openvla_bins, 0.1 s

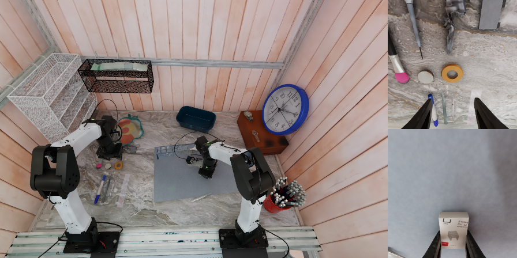R 67 237 899, -3 65 76, 39 -69 60, 29. L -396 148 866, -4 65 75, 100 2 4, 54. Camera 853, 4 -64 -77

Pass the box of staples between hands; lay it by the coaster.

126 119 119 131 126 140 61 135 124 119 142 139 114 150
